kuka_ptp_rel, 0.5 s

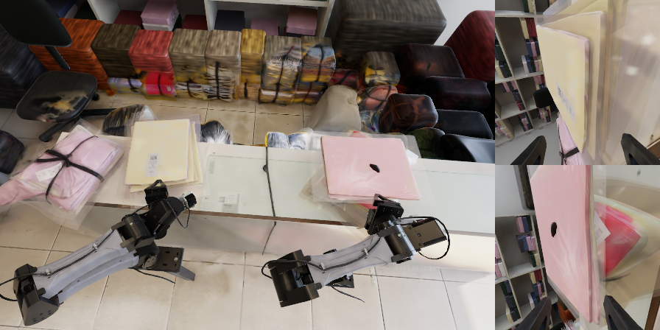R joints -69 44 42 -55 -45 42, 183 -416 204, 80 -11 -58, -58 5 -81, 53. L joints -48 29 17 -39 -51 45, 204 271 122, 84 25 -49, -47 -12 -87, 74. Camera -111 -38 937, 48 3 -88, 8 -100 1

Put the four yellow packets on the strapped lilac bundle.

R: PTP_REL {A1 -0.14, A2 0.17, A3 0.01, A4 -0.23, A5 -0.35, A6 -0.27}
R: GRIP(53.9)
L: PTP_REL {A1 2.47, A2 0.50, A3 -3.18, A4 6.87, A5 1.15, A6 3.59}
L: GRIP(73.7)
